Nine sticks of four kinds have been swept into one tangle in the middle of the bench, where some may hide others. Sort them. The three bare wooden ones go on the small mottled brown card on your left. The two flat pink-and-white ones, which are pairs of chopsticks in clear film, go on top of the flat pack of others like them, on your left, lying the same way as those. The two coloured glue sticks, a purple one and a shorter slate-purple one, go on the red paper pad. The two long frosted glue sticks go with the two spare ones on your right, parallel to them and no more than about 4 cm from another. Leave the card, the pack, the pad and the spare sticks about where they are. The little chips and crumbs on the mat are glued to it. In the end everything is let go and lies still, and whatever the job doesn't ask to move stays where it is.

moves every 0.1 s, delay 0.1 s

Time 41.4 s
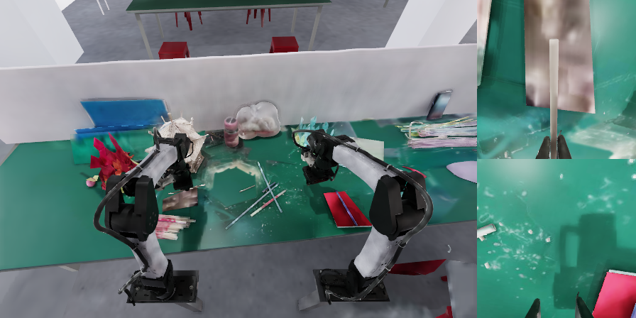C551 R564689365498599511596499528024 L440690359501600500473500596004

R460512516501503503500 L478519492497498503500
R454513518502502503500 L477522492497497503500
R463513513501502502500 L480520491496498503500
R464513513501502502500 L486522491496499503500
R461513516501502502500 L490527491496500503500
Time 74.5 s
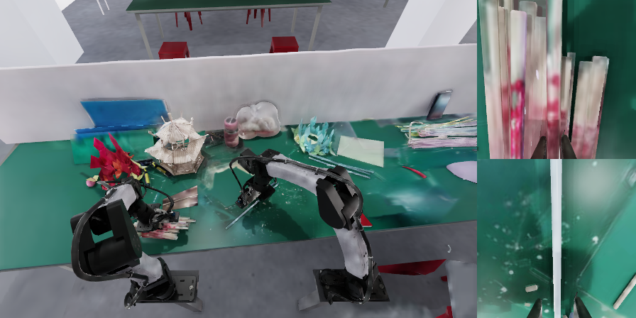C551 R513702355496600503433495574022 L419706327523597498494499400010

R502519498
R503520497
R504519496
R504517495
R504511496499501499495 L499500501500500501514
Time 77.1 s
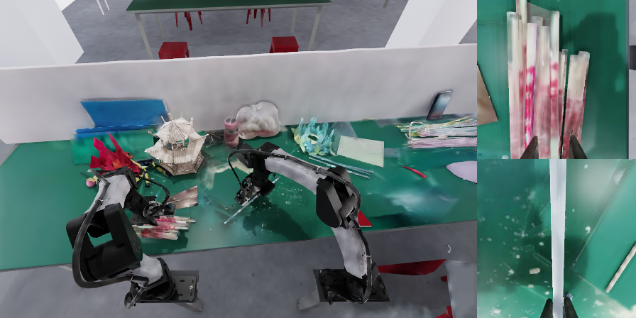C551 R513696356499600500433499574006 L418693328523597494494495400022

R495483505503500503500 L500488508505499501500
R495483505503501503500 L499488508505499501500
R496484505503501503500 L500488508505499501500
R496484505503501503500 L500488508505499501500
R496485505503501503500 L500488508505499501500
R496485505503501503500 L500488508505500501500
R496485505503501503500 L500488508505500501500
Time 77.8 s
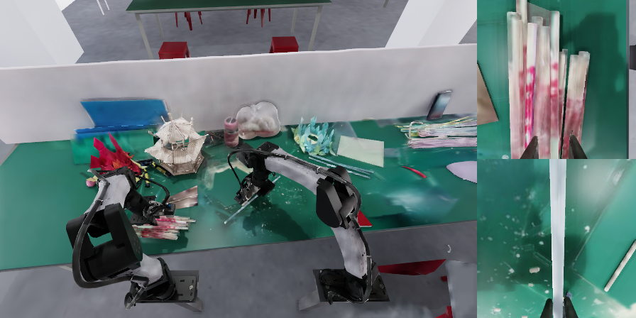C551 R513695356499600500433499574006 L418693328523597494494495400022

R496485505503501503500 L500491506504499500500
R496485505503501503500 L501493504503499500500
R496486504503501503500 L501493504
R498488503502501502500 L501493504
R499491501 L501493504
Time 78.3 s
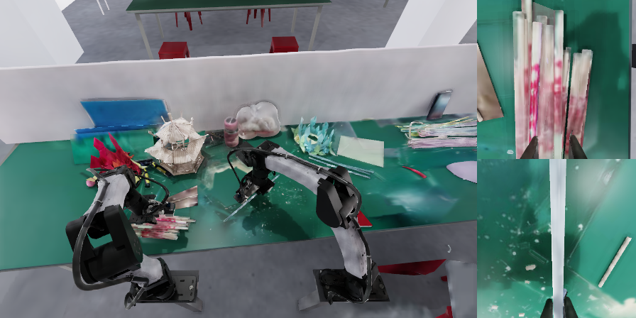C551 R512694357498600501433497574006 L417692329523597495494497400022

R499491502 L501493504
R499492501 L501493504
R499493501 L501494504
R499493501 L501497503
R499493501 L502499502
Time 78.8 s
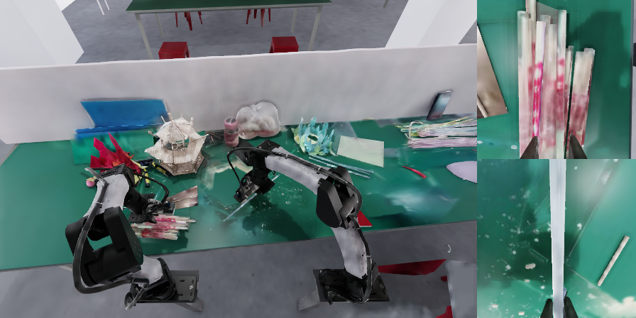C551 R512693357497600502433497574006 L417691329522598497494498400022

R499493501 L502499502
R499493501 L502499502
R499493501 L502500501
R499493501 L502500501
R500494501
R500495500
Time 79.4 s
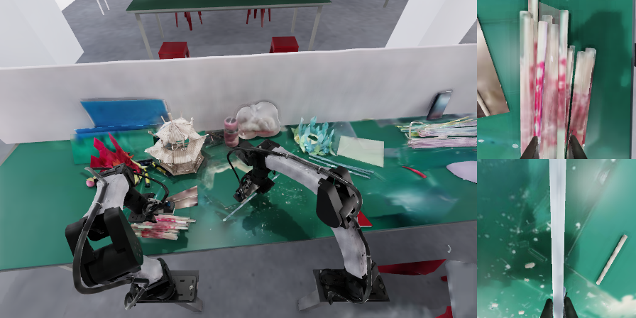C551 R512693357497600502433497575007 L417690329522598498495499400022

R500495500
R500495500
R500495500
R500495500
R500495500
R500496500
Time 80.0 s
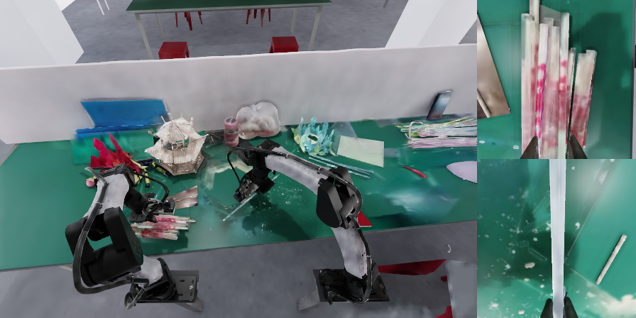C551 R512693357497600502434497575007 L418690330522597498495499400022

R500496500
R500497500
hold
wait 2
R506499502501501501500
R512499504501503501500
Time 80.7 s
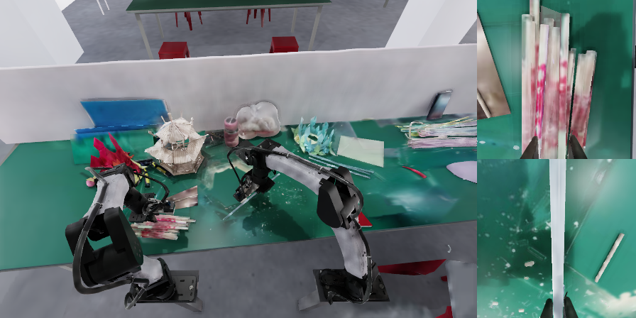C551 R511692357496600503434496575007 L418690330523597498495499400022

R527500506500508500500
R539505511500512500500
R540509512499513499500
R542509512499513499500 L503500501
R542509511500514500500 L506501503
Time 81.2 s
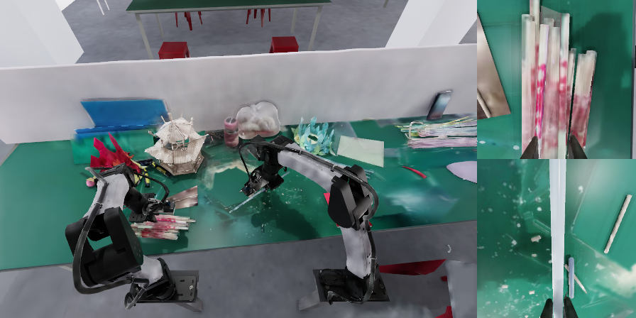C551 R520689360495600505441493580007 L418690330523597498495499400022

R546509511500515500500 L509501504500498500500
R538508508499512500500 L507501504
R537508508499512499500 L514501507500496500500
R539509509499513499500 L521501511500495500500
R545510511500515500500 L527501514500494500500
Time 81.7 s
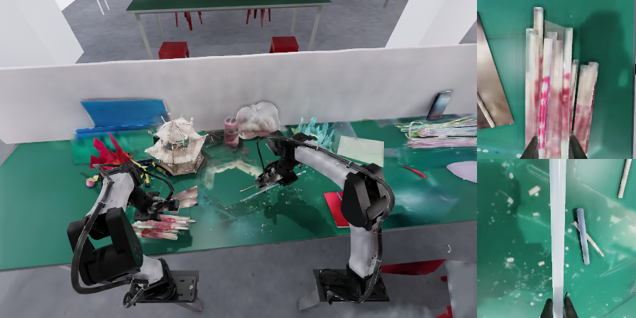C551 R535689365495600508456491590007 L422690331522597497494498400022

R538509508500512500500 L521501511500493500500
R538508507499512500500 L524501514500491500500
R539509507499512500500 L529502517500490500500
R545510510499514500500 L536502520500489499500
R537510506499512500500 L528503515499490499500
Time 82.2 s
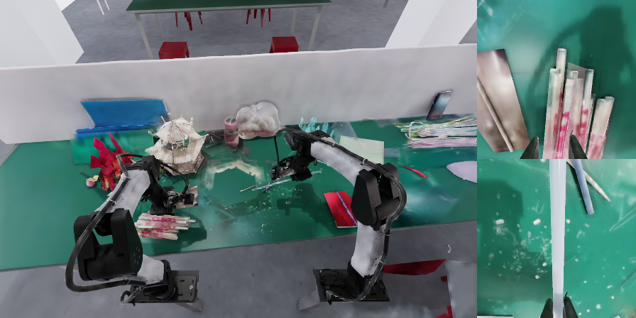C551 R550689371496599511473488595007 L434690337522598499498500400022

R536510506499512500500 L528503515498489499500
R537509506499513500500 L531503518499489500500
R544509509500515500500 L536503521499489500500
R537510507499512500500 L527503515499489500500
R536510506499512500500 L526504516499489500500
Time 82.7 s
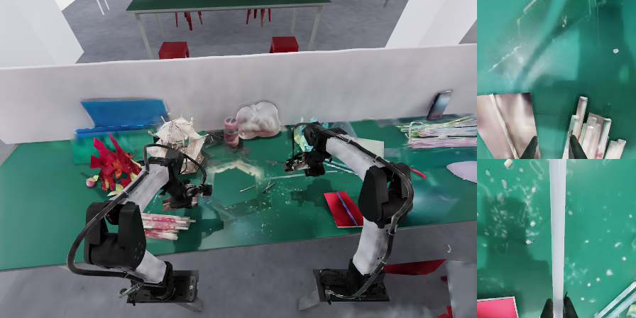C551 R565689376498599514490486599007 L448691344522598501506499400022

R538510507499512500500 L529504518499489500500
R544510510500514500500 L535504521499489501500
R536510509500512500500 L526504516499490501500
R535510511500512499500 L525504517499490501500
R537510513500513499500 L527504519500489502500
